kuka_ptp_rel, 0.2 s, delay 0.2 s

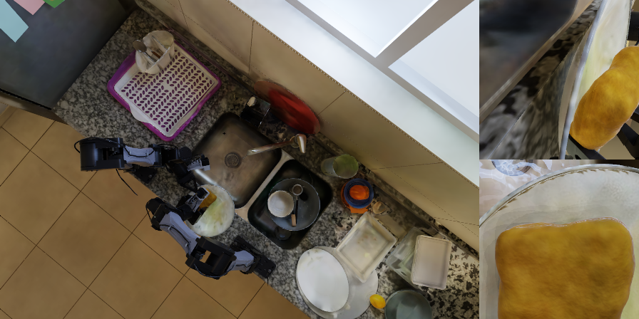R joints 96 115 77 -70 29 103, 43 -16 182, 50 -24 -83, -10 -97 22, 49. L joints -48 84 11 28 52 -53, 73 42 181, -28 -85 -45, -12 -43 89, 4. Camera 208 -82 1473, 6 4 -100, 62 -79 0

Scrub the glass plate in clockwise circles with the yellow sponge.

R: PTP_REL {A1 0.44, A2 -1.53, A3 -2.84, A4 -3.10, A5 -0.61, A6 0.46}
R: GRIP(10.2)
L: PTP_REL {A1 0.01, A2 -0.01, A3 0.03, A4 0.08, A5 -0.01, A6 -0.08}
L: GRIP(0.0)
